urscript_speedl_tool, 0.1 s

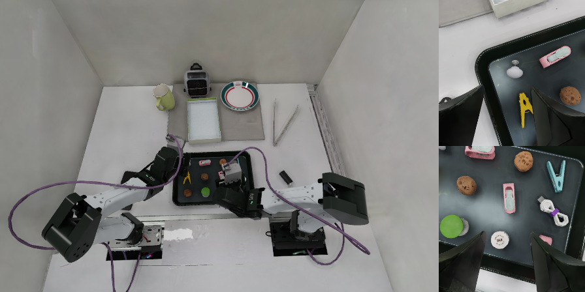R 40 892 333, -26 56 79, 95 2 30, 56. L -150 884 433, 26 57 78, 95 -2 -30, 56. Camera 969, 1 87 50, 100 -1 0

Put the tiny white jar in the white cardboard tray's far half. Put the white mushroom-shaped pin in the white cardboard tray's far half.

speedl(in_tool([-0.031, -0.029, -0.015, 0.09, 0.02, -0.10]), a=5) # right
rq_move(94) # right
speedl(in_tool([-0.019, 0.005, 0.033, -0.03, 0.03, 0.06]), a=5) # left
rq_move(92) # left
